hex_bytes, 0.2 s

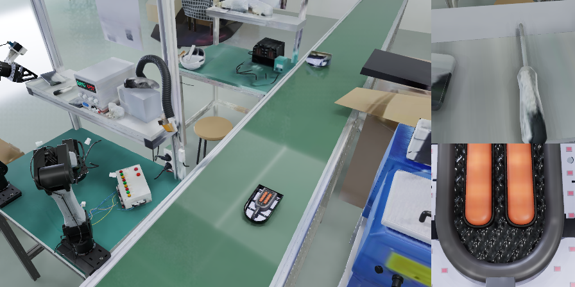R -615 938 1008, -39 76 53, 81 1 59, 29. L -761 563 1207, 54 52 66, 77 0 -64, 47. Camera 1018, 0 60 80, 100 -1 0

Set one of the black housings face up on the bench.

7A47D889C83D7EE7D1FFF8008008008008008007EA
